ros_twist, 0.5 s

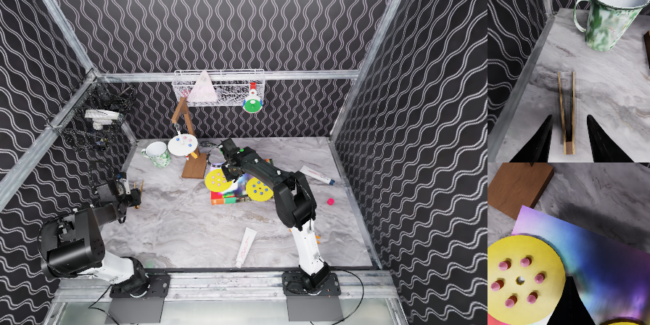R 424 -18 103, 39 17 -90, 43 -90 2, 0. L 352 426 61, 72 13 -68, 18 -98 0, 45. Camera -126 -70 867, 63 0 -78, -1 -100 -1

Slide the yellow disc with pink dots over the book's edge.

right_twist: {linear: {x: -0.003, y: 0.007, z: 0.005}, angular: {x: 0.00, y: 0.00, z: 0.00}}
right_gripper: {position: 0.000}
left_twist: {linear: {x: 0.002, y: -0.007, z: 0.025}, angular: {x: -0.07, y: -0.02, z: 0.00}}
left_gripper: {position: 0.037}
